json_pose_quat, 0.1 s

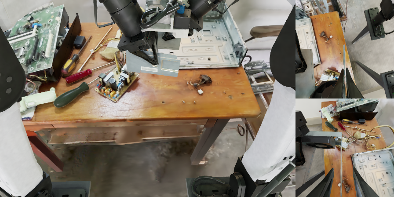R 376 -75 210, 10 62 -78, 99 -15 1, 42. L 276 -35 204, -13 -47 -87, -98 22 3, 3. Camera -82 0 548, 58 -4 -81, -4 -100 2
{"right": {"position": [0.376, -0.075, 0.210], "rotation": [0.215, -0.715, -0.614, -0.257], "gripper": 0.042}, "left": {"position": [0.276, -0.035, 0.204], "rotation": [0.205, 0.608, -0.753, 0.145], "gripper": 0.003}}

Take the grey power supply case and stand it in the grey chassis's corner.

{"right": {"position": [0.372, -0.067, 0.203], "rotation": [0.228, -0.712, -0.616, -0.248]}, "left": {"position": [0.275, -0.034, 0.207], "rotation": [0.202, 0.607, -0.754, 0.149], "gripper": 0.000}}
